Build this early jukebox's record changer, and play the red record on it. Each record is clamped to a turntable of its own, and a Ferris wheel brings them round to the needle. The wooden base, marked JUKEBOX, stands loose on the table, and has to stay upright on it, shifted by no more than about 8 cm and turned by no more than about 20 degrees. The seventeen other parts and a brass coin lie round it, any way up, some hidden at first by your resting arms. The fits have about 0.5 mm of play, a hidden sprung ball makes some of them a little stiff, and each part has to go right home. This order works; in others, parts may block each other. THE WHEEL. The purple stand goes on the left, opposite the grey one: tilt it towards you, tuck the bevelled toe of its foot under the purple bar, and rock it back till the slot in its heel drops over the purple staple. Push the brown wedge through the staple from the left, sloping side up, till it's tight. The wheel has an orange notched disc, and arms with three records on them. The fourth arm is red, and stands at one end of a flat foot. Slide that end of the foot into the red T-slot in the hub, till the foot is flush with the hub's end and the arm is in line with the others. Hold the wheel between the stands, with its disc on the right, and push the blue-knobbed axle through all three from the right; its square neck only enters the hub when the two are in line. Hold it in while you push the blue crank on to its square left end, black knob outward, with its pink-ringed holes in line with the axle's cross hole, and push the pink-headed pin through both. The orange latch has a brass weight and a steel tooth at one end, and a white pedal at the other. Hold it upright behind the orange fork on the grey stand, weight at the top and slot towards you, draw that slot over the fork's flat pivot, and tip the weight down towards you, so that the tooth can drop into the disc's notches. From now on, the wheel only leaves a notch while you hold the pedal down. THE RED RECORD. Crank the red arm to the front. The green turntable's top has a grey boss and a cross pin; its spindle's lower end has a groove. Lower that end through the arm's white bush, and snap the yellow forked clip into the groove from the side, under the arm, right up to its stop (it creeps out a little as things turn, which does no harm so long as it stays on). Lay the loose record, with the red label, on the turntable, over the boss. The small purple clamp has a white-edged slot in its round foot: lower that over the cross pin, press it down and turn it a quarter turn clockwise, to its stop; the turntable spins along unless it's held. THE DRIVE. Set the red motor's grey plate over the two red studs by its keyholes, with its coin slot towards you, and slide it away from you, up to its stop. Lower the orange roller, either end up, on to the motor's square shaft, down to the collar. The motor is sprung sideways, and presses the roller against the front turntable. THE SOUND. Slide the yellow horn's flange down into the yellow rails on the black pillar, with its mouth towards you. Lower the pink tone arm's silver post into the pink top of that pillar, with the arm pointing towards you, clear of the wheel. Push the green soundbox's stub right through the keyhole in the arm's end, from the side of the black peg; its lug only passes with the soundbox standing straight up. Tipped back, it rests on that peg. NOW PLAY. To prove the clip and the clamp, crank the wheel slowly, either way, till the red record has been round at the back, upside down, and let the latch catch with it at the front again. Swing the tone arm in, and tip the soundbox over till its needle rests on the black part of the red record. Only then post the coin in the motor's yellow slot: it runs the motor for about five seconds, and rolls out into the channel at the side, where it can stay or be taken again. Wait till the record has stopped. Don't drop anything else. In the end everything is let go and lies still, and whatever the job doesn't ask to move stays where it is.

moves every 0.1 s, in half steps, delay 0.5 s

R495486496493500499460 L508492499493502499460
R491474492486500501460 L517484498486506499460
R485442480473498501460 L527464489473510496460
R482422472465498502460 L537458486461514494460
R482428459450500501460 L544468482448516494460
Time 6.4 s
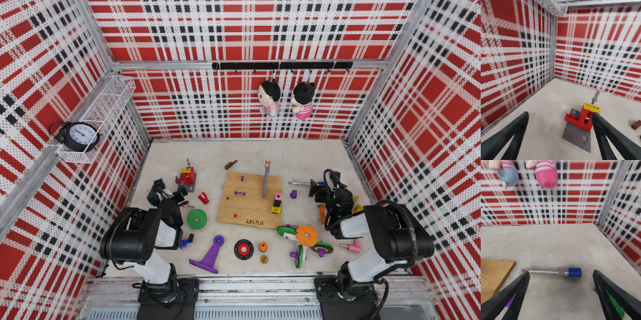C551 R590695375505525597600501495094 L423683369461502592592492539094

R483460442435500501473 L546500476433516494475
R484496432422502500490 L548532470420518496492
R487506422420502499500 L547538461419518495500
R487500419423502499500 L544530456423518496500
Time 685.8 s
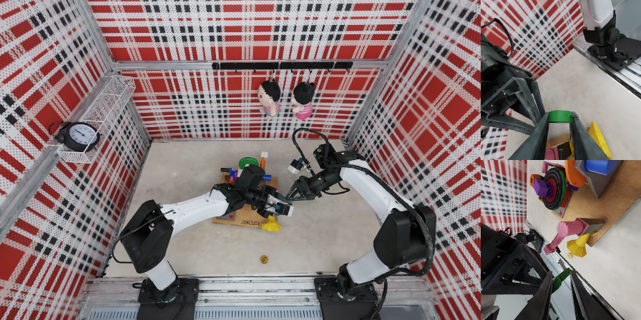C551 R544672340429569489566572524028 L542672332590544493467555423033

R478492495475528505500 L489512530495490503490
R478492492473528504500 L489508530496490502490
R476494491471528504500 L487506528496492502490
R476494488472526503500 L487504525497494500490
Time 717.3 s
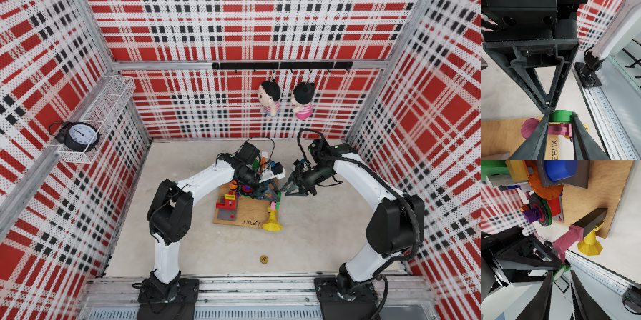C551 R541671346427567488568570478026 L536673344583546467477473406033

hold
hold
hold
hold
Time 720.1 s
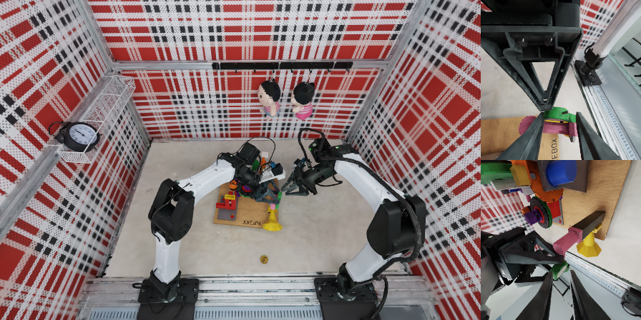C551 R541671347428568490569570479026 L535674344582547466477473407048

L501494498
L501494498
L501494498
L501494498
L501494498
L500494500
L500494500
L500496500
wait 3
L490492502
L482488506
L475488505
L474486507
L476484504
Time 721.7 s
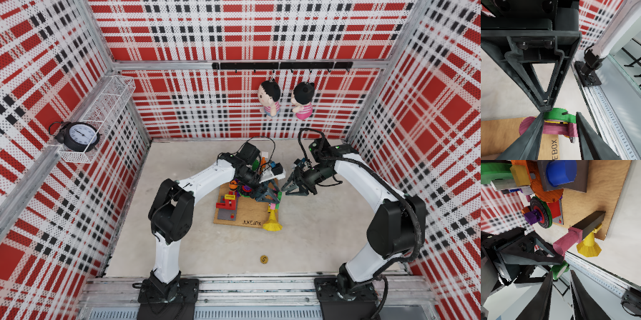C551 R541671347428568490569570479026 L536674344582546466477473406048

L479482501
L478484498
L478486498
L483490496
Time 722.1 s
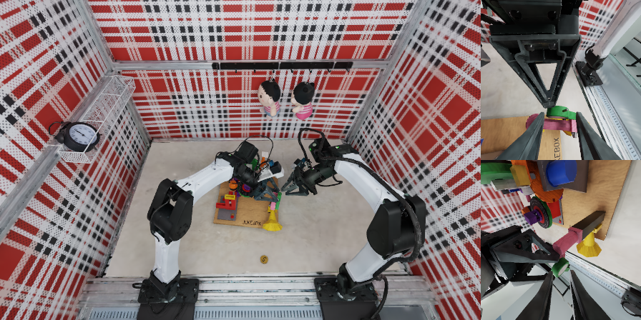C551 R541671347428568490569570479026 L534673345583546468477475406048

L487492494
L491494492
L492494494
L492494494
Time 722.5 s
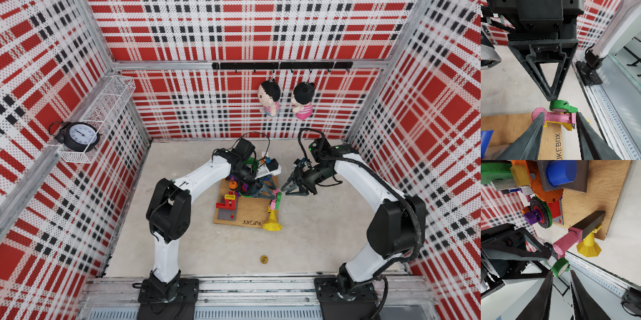C551 R541671347428568490569570479026 L532671347583546468477476406048

L494494495
L495496496
L495498496
hold
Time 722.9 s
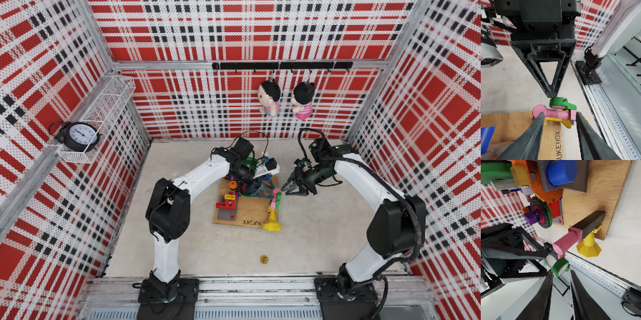C551 R541671347428568490569570479026 L531670347583546468477475406048

hold
hold
hold
hold
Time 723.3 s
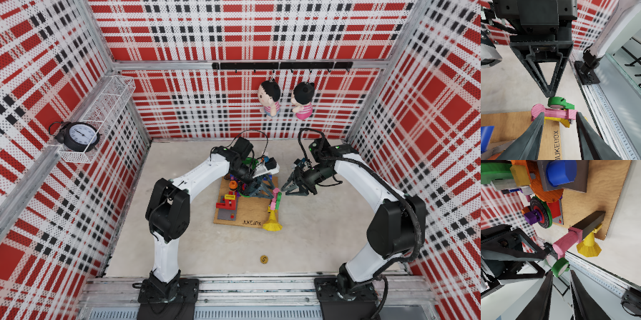C551 R541671347428568490569570479026 L530669346582546467477474406048

R495502519504504495474 L485492511510498498488
R488502537509508492474 L469484521517498498488
R482502563516514487490 L446474534527496499493
R479500589522520482500 L431468539534496500500
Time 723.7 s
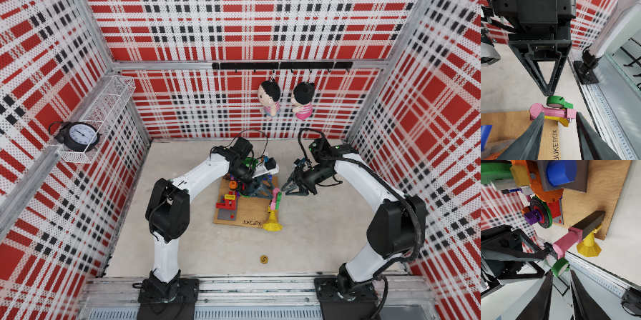C551 R541671347428568490569570479026 L530669346582546466477473407048

R477500597525520482500 L431470536537496502500
R476500605527524480500 L428484537536498506500
R477502606525526479500 L425500537535498511500
R477500606527526480500 L427510538533498514500
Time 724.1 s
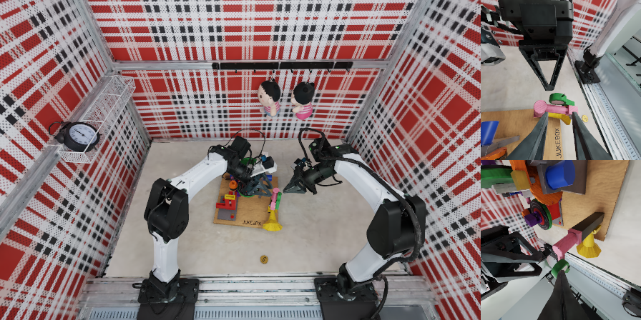C551 R541671349429570493569568478000 L526668349583546470477478405036

R479498607527526480500 L421520539530498517500
R479496607528526482500 L421520539532498518500
R479494610528528482500 L419522539532500518500
R478494609529528480500 L417524541532500518500
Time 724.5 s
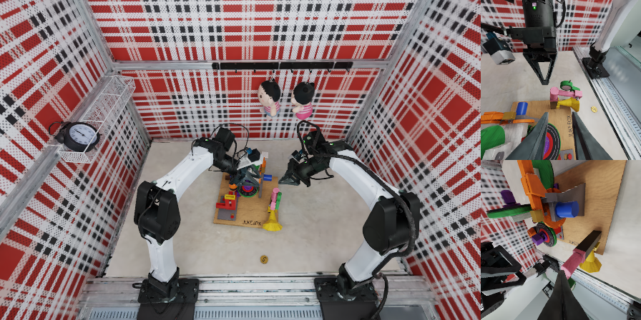C551 R538672359434575504573565478000 L516662355585548479480494402036

R479492610531528481500 L416524542532500518500
R479492610531528481500 L419526542529498519500
R480490613531530481500 L425538547523496519500
R478488614532530480500 L434546549520496519500
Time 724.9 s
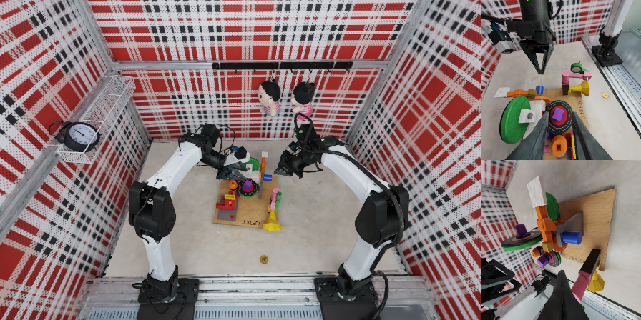C551 R535672371442580517576561477000 L504663362583554490482508402036

R481488608531528481500 L444552549516496518500
R488490581526522488500 L464548538509498515500
R495492553519516492500 L477556538501496514500
R499490536514512496500 L485560537497494513500
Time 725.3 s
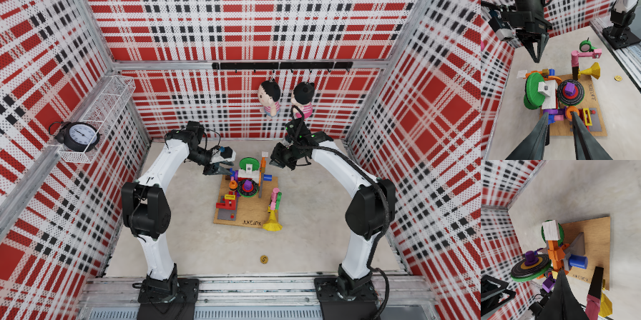C551 R531673384452582531579556475000 L491664370581559500484522404036

R496488530513508497500 L487562538495492512500
R493490528511508499500 L485560537494492511500
R491490526511506499500 L486556533495492509500
R491490524510504500500 L487552528492492509500
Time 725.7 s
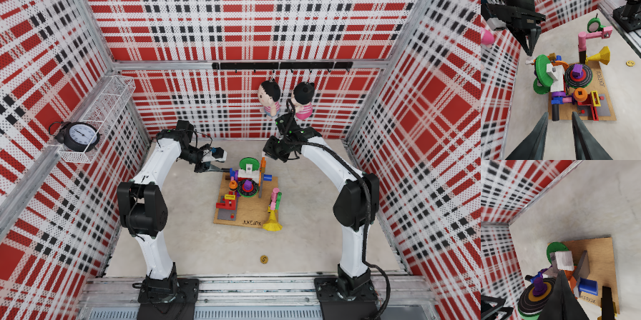C551 R529673395461582543581552473000 L483667375578563508485530406036

R492494516507502501500 L490550525492492509500
R495496509 L489550522491492508500
L488552524491490508500
L489550522489490507500
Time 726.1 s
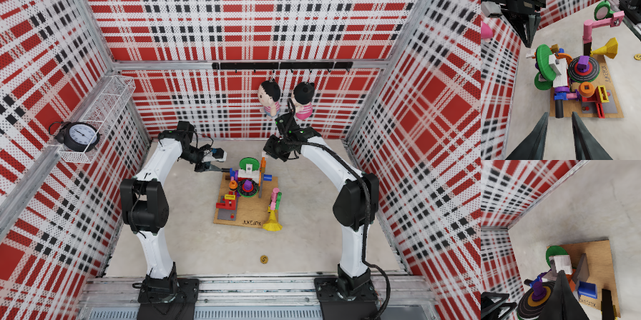C551 R529673396464581546581552472000 L482671379576564509485531406036

L490548518488492508500
L493546512488492508500
L492544509488494508500
L492538509489494507500
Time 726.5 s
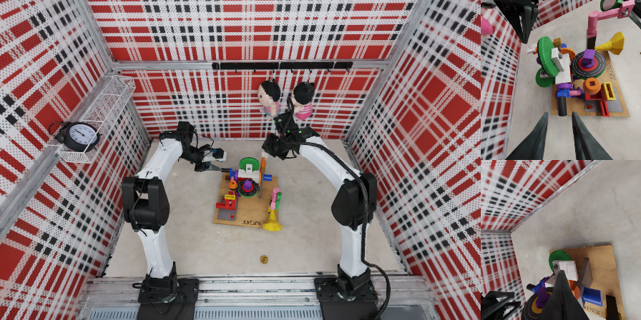C551 R528672399464579549580553473000 L481673381575565511486532406036

L494536508489494507500
L494536508489494507500
L495532506491494505500
L496522505495496503500
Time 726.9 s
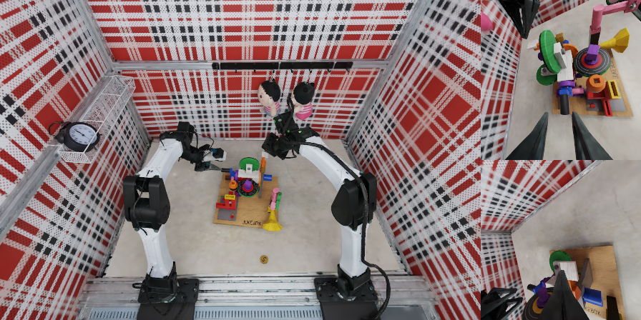C551 R528672399464579550580553473000 L481674383575565512487532406036

L499510502
L498506499
L500504497
L501504496
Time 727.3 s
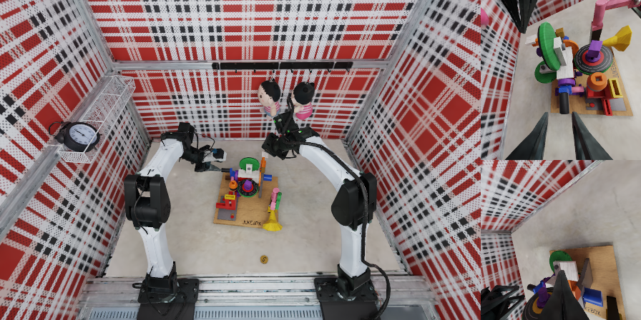C551 R528672399464579550580553473000 L480677383574567511488529405036

L501504496
L501504496
hold
hold
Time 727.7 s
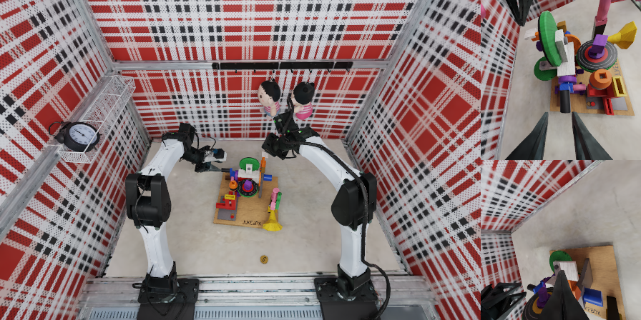C551 R528672399464579550580553473000 L480678384573568512489528405036

hold
hold
L510506498
L517512498
L523516498
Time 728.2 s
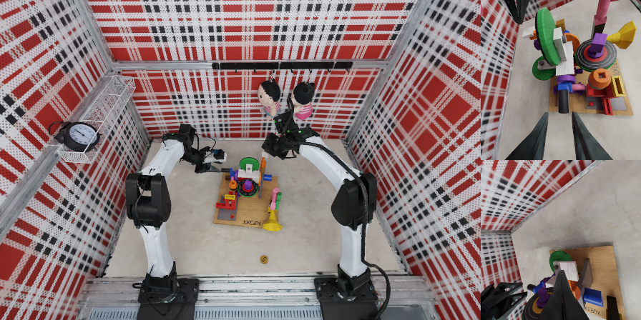C551 R528672399464579550580553473000 L480679384572568511489527404036

L518508500
L520504501
L522502502
L520504504
L522506502
L520508501
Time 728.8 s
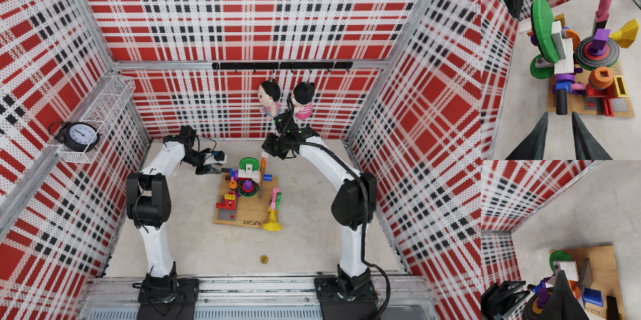C551 R528672399464579550580553473000 L480682383572568511490526404036

L517504501
L512502502
L509498502
L507498501
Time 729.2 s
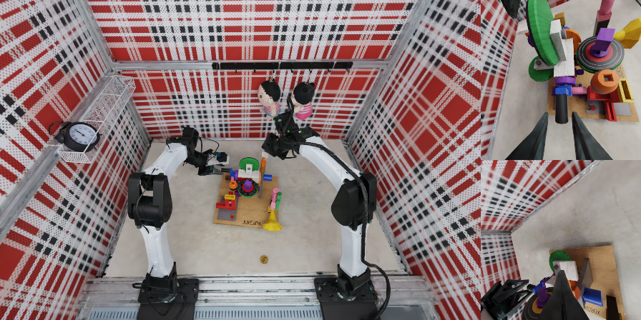C551 R528672399465579549580553473000 L482684384573568511490526404036

L507500498
L507500498
L507500498
L506498499
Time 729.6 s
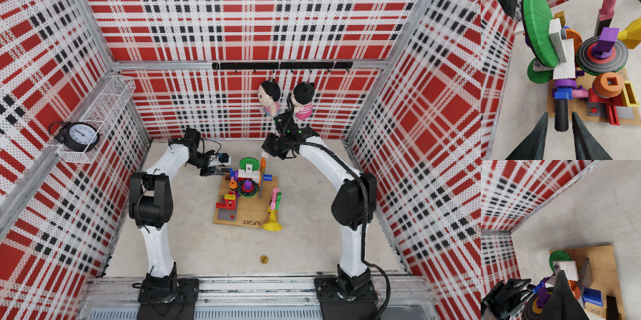C551 R528672399465579549580553473000 L484685384573568512490527404036

hold
hold
hold
hold
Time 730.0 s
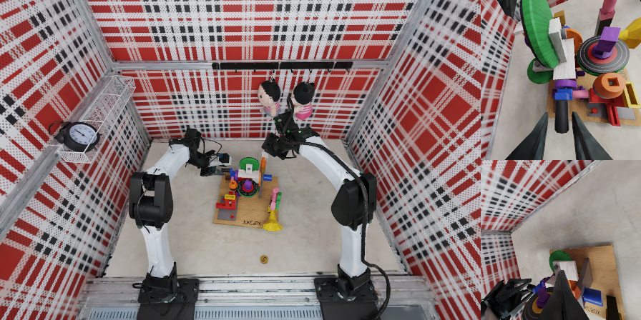C551 R528672399465579549580553473000 L484685384573568512490527404036

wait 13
L500498500500500500495
L500498500500500500495
L500496500500500500495
L500498500500500500495
L500496500500500500495
L500498500500500500495
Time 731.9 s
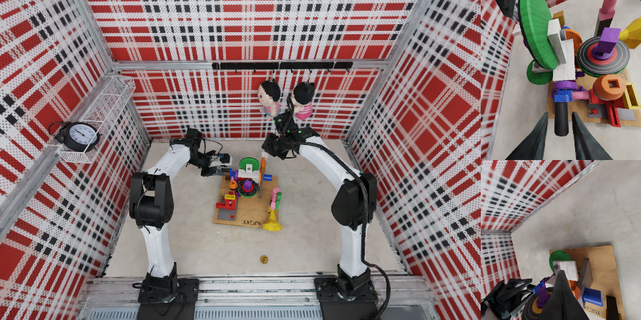C551 R528672399465579549580553473000 L485685384572568511490527404035

L500498500500500500495
L500498500500500500495
L500498500500500500495
L499498502500500500495
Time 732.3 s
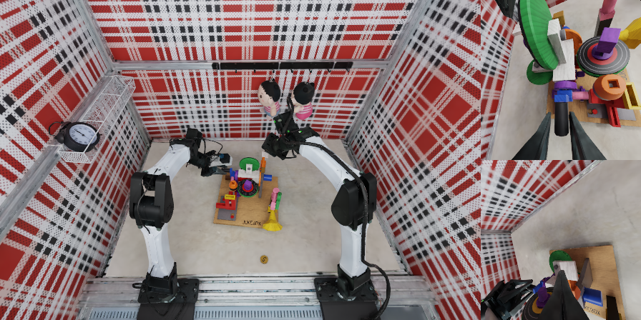C551 R528672399465579549580553473000 L485685384572568511490527404027

L499498502500500500495
L500498500500500500495
L500498500500500500495
L500498500501500498495
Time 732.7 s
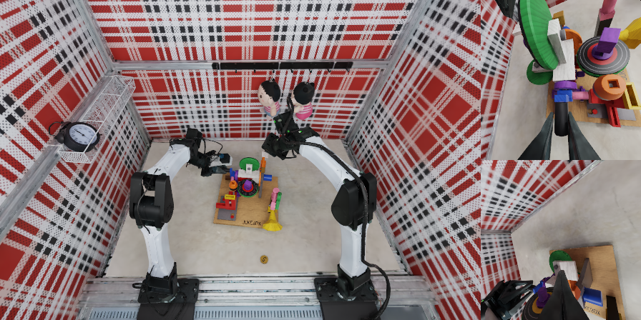C551 R528672399465579549580553473000 L485685384572568511490527404020

L500498500501500498509
hold
hold
hold
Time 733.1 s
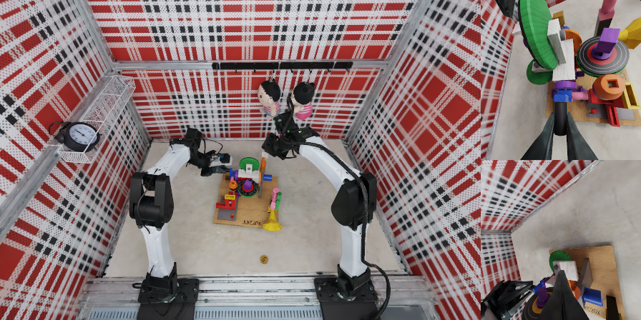C551 R528672399465579549580553473000 L485685384572568511490527404018

R500504500
R500508500
R500516500
R500524500
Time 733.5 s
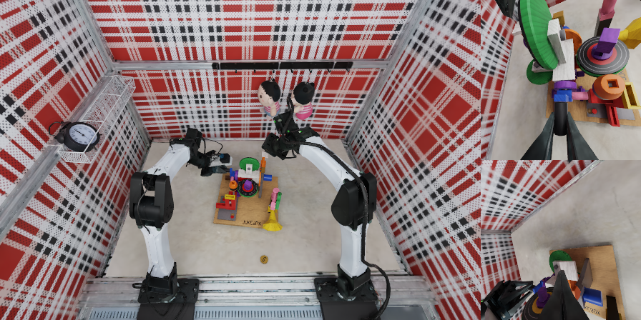C551 R528672399465579549580553473000 L485685384572568511490527404018

R498524499
R500522500
R499518502
R499518502500500503500
R500518500
R500518500
R501522498
R503516497
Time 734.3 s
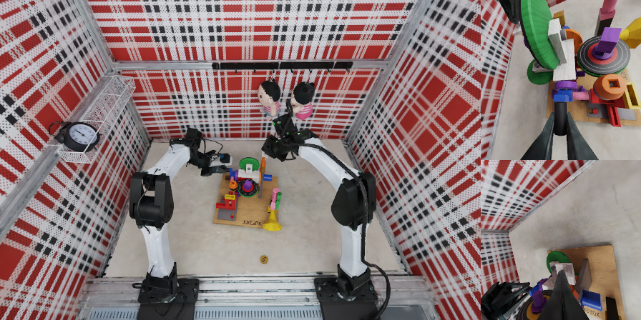C551 R528675399465580549581552472000 L485685384572568512490527404018

R503510497
R503504497
R503504497
R503504497
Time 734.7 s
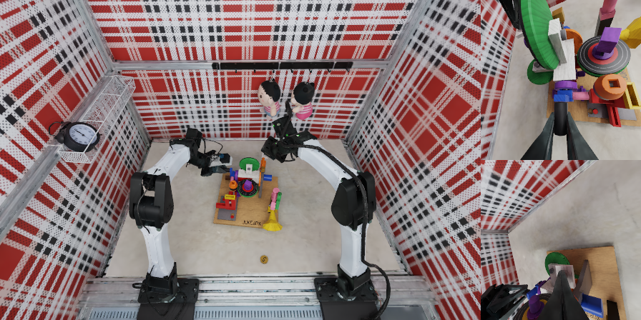C551 R528677399465580549581553473000 L485685384572568512490528404018

R503502497
R503496497
R503494497
R501492498
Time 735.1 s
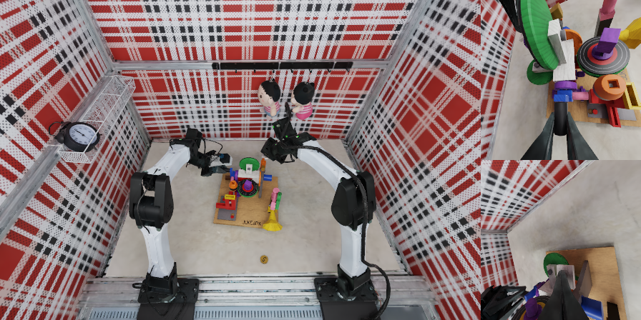C551 R528678399465580549581553473000 L485685384572568512490527404018

R501490498
R501490498
R501490498
R501490498
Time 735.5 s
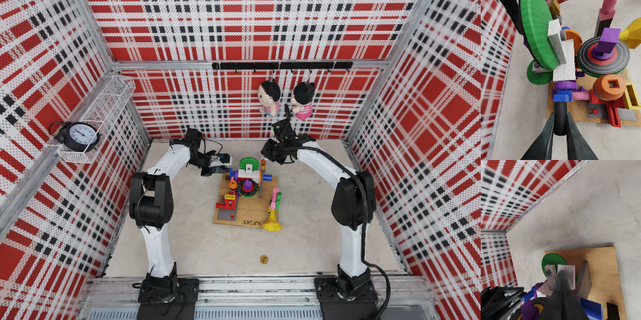C551 R528680399464580548581552473000 L485685384572568512490527404018

R501490498
R501494498
hold
hold
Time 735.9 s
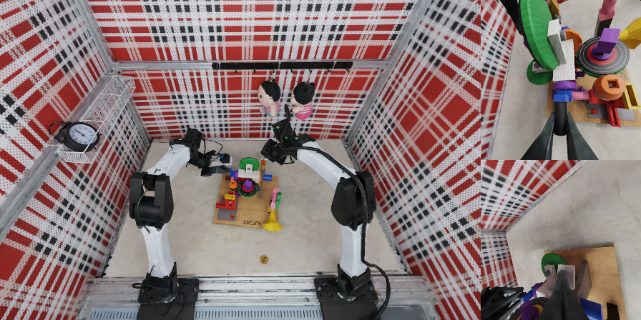C551 R528680399464580548581552472000 L485685384572568512490527404018

hold
R502504501
hold
hold
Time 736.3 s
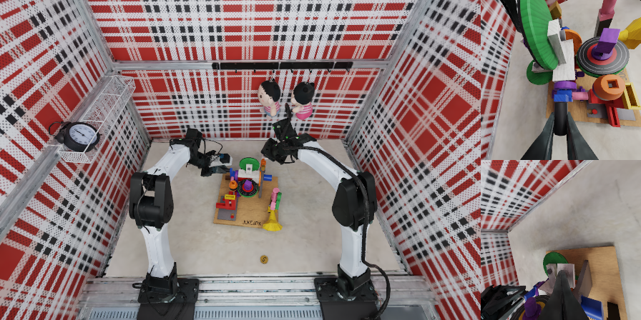C551 R528679399464579549580553473000 L485685383572568511490527404018

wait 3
L498500506
L497500510503500500500
L497498516
L499498520507500501500
L499500523
L500502526
L500504531504500501500
L500506534
L501512537
L501516537
L499518538506500502500
L500520541
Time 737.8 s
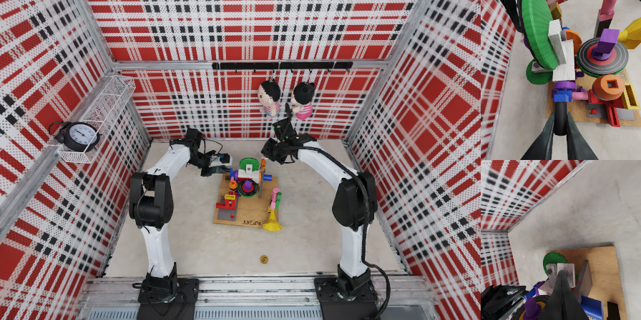C551 R528679399464579549580553473000 L485685384572568511490527404018

L500524541506500502500
L501528543506500502500
L500528541507500504500
L499526538507500504500
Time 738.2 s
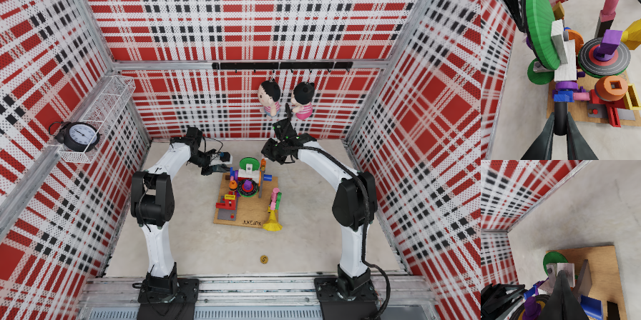C551 R528679398464580549580553473000 L485685385572568510490526404018

L500526534507500504500
L499526533507500504500
L499526533507500504500
L499526533507500504500
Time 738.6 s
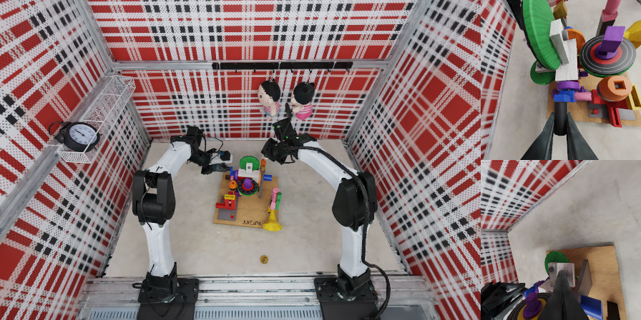C551 R528679398464580549580553473000 L485685386572568510490524404018

L499524530507500504500
L498520519
L496510507
L496502499
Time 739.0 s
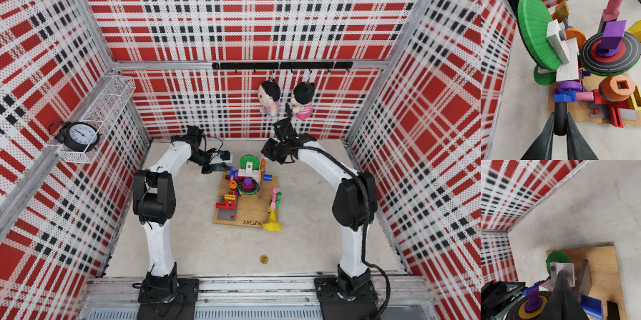C551 R528678398464579549580553473000 L485685386572568510490525404018

L495500496
L495500496
L495498496
L495498496
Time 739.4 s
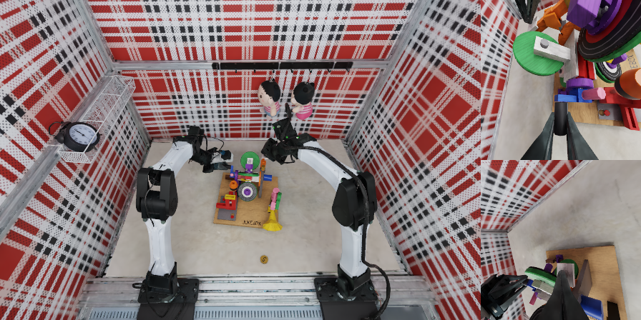C551 R528679399464580549580553472000 L485688390572568512490528404018

L497498495
L498498496
L498498496
L498498496
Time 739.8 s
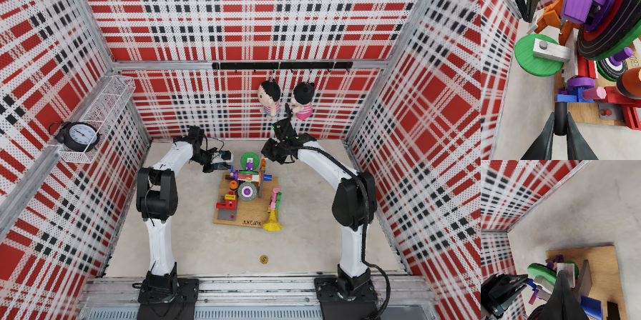C551 R528679399464580549580553472000 L485688391572568512489528405018

L497498497
hold
hold
hold
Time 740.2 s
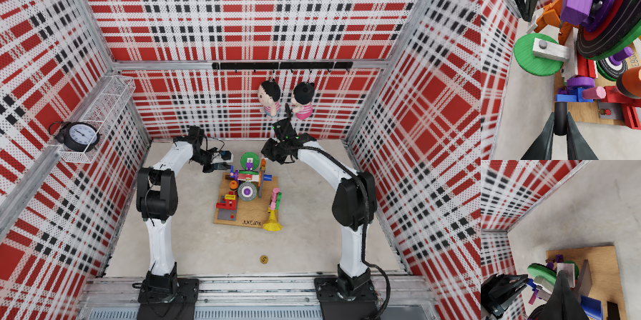C551 R528679399464580549580553473000 L485688391572569512489528405018

hold
hold
L499500502
L500504503498500499500
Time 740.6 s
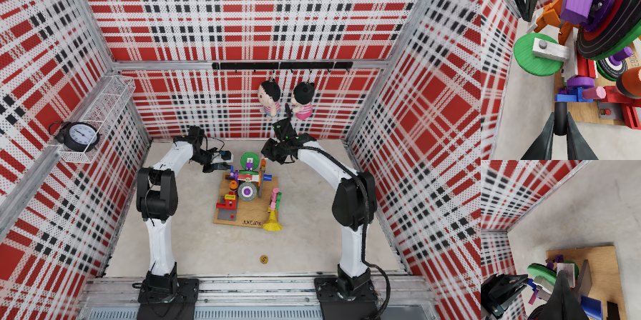C551 R528679399464580549580553473000 L485688391572569512489528405018

L499508504
L499514507
L498518509
L498522509497500500500
L498528509
L498532509
L500536510
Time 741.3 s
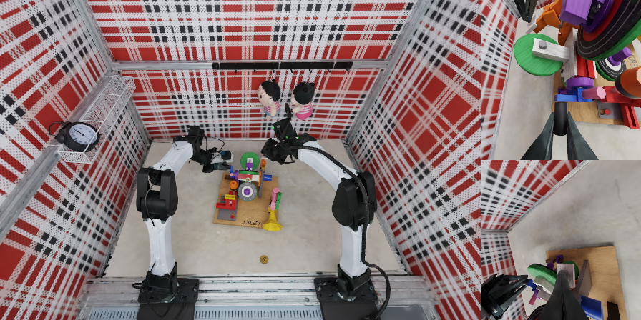C551 R528679399464580549580553473000 L485688390572569512489527404018

L500538510
L499542507494500501500
L499546507
L499548504494500501500
L499550502493500499500
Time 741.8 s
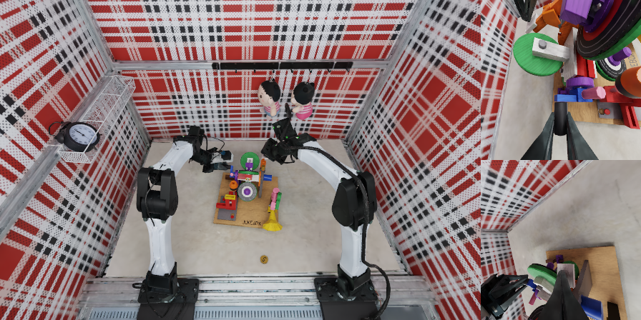C551 R528679399464579549580553473000 L485688391572569512489527404018

L500550500493500499500
L500554497493500499500
L499556494492500501500
L499558492490500500500
